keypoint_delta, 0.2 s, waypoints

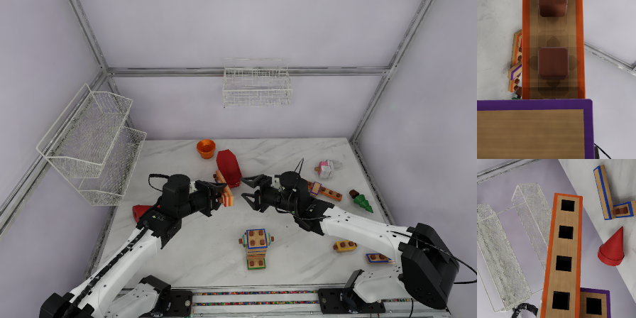R 21 643 423, -81 30 51, 7 90 -43, 55. L -45 637 408, 70 38 60, 0 -85 53, 31. Camera 878, 0 76 65, 100 0 0

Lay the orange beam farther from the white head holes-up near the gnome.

R498503503499493502498501498 L503493494511495483513444520
